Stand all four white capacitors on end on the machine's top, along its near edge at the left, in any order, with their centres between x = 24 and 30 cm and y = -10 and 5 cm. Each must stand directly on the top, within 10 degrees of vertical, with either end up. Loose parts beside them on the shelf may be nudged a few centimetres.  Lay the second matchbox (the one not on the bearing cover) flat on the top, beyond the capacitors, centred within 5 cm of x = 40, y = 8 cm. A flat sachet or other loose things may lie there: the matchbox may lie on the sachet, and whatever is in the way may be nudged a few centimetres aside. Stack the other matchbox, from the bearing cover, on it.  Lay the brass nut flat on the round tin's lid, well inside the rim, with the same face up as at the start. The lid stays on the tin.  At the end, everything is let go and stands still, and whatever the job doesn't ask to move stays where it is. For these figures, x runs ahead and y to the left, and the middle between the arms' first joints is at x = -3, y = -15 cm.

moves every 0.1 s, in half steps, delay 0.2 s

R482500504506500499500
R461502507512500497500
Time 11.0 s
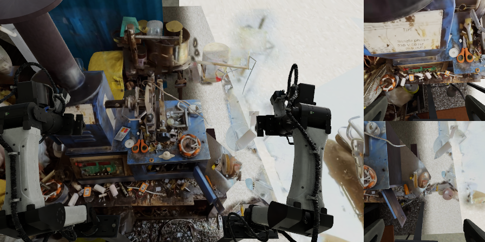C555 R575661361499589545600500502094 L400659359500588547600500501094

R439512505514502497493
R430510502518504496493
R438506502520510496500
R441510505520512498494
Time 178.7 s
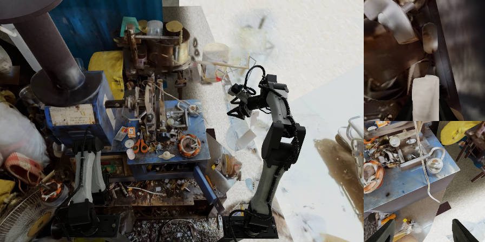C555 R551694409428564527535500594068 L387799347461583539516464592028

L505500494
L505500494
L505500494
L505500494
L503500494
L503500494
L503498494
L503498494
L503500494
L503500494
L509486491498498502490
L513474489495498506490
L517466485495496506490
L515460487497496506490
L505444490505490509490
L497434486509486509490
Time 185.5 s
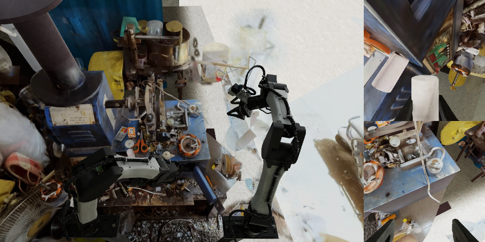C555 R551694409428564527535500594068 L444722350436558550470541414028

L526452545475544554490
L524460546475542552490
L518472546480538546490
L514480543482536541490
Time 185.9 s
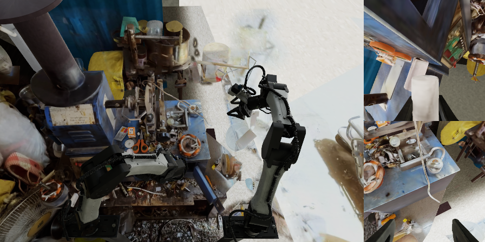C555 R551694409428564527535500594068 L450720355436554555452527417028

L505482537489526533490
L501486536494520526490
L499488536498518520490
L497490534500516518490
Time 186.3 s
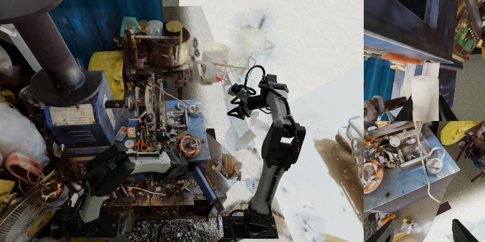C555 R551694409428564527535500594068 L451721358436552557440513421028

L495492532501514516490
L492494525503510516490
L488496523503508516490
L484498521503508516490
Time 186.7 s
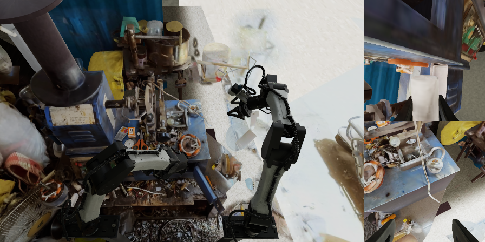C555 R551694409428564527535500594068 L452722362438552558437510423028

L484496517505508514490
L485492513505506514490
L485488509505506514490
L487486507505506514490
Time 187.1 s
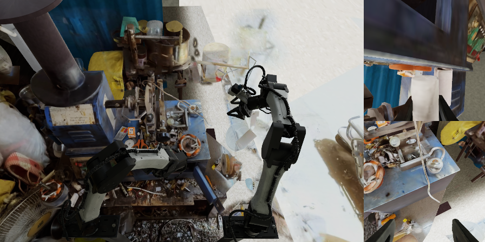C555 R551694409428564527535500594068 L451724364438552559436510424028

L485486507505506516490
L485486507505506516490
L485486507505506516490
L486486505503506516490
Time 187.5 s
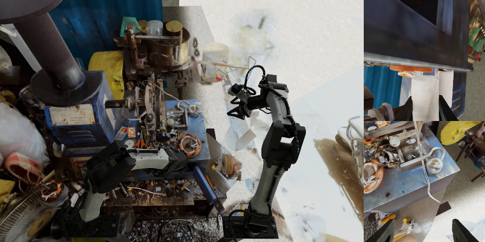C555 R551694409428564527535500594068 L452724364438552559436510424028

L484486505503504516490
L484486505503504514490
L484486505503504514490
L484486505503504514490
L484486505503504514490
L486486505503504514490
L488486505503504514490
L490488503503504512490
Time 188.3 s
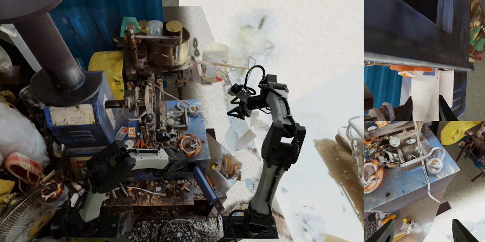C555 R551694409428564527535500594068 L451723364438550560435510425028

L490490501501504510490
L490492499501502510490
L492494499499502508490
L494492499501502508490
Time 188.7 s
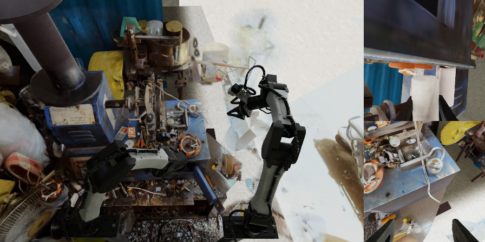C555 R551694409428564527535500594068 L451723364438549561434509425028

L494492499501502508490
L494492499499502508490
L494494499499502506490
L494494499499502506490
L494494499499502506490
L494494499499502506490
L494494499501502506490
L494494499
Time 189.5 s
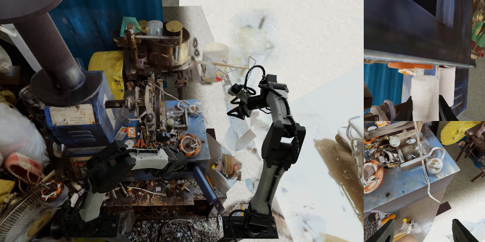C555 R551694409428564527535500594068 L450723364437549561434508425028

L496494500
L496494500
L496494500
L494498499499500506490
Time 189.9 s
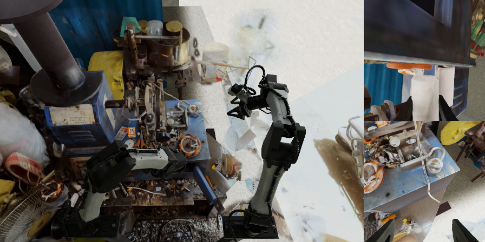C555 R551694409428564527535500594068 L450723364437548561434508426028

L490500499499500506490
L490504499497500508490
L488508499497500510490
L490512499497500510490
L490512497497502510490
L490512497497502510490
L492512497497502510490
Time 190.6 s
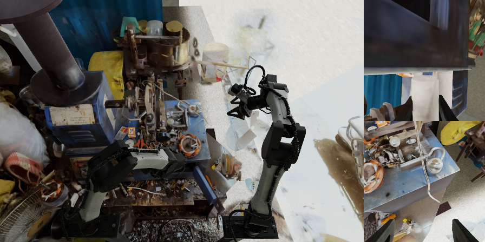C555 R551694409428564527535500594068 L449725364436548560434504425028

L496508502497502508490
L498504502
hold
hold
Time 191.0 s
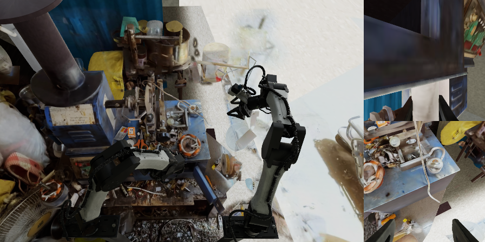C555 R551694409428564527535500594068 L448726364435547559433502425028

hold
hold
L498498502502500502533
L498498502502500502533
L500498502502500500522
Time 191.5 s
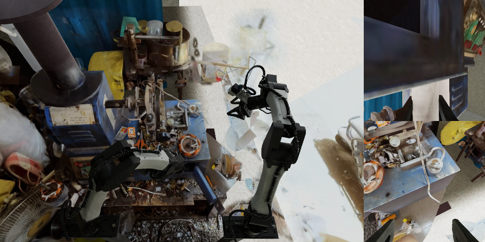C555 R551694409428564527535500594068 L448726364435546560433501426038

hold
hold
hold
hold
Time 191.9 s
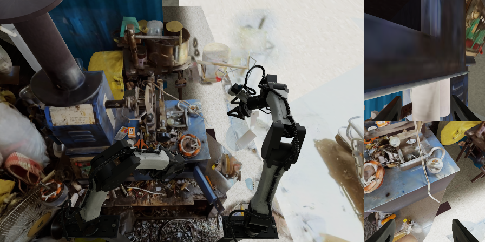C555 R551694409428564527535500594068 L448726364434546560433501426059

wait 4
L518488482496498500500
L535476463494498499500
L545464442495496491500
L547458420496492482500
L526468430493490483500
L496488431496482474500
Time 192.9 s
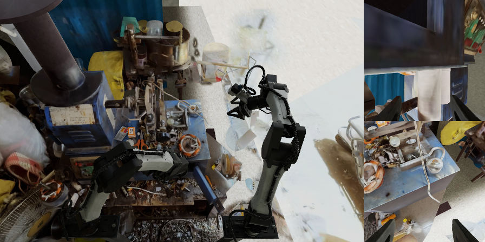C555 R551694409428564527535500594068 L454723359436547561432504427059

L480504432500478460500
L456518432500472454500
L447530439499468448500
L470528459500474454500
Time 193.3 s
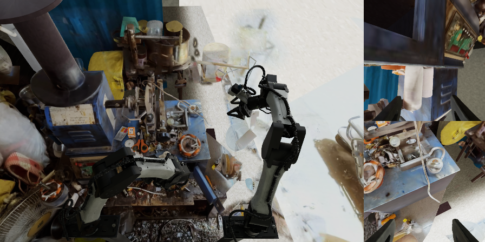C555 R551694409428564527535500594068 L450724350436553556438509422059

L471536469500472452500
L464542477500468450500
L468536479500474456500
L469538485500474456500
